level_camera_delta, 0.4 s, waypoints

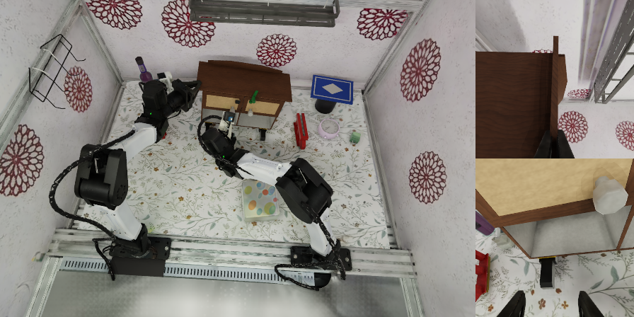R -67 807 536, -18 44 88, 92 40 -1, 46. L -129 681 641, 64 10 76, 15 -99 1, 6. Camera 935, 1 89 46, 100 -1 0

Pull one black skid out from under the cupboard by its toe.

R500500500500500500501 L537471492499498524494
